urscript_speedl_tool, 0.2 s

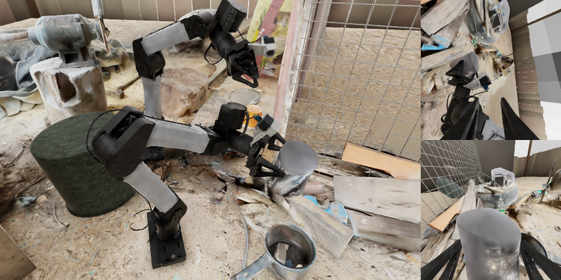R 199 438 498, 88 12 -46, -48 10 -87, 94. L 115 258 617, 49 41 -77, -10 -85 -51, 37. Camera 695, 0 59 80, 100 0 0

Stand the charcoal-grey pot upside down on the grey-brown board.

speedl(in_tool([-0.039, -0.121, -0.081, 0.46, -0.02, -0.06]), a=5) # right
rq_move(31) # right
speedl(in_tool([0.000, 0.000, 0.000, 0.00, 0.00, 0.00]), a=5) # left
rq_move(158) # left
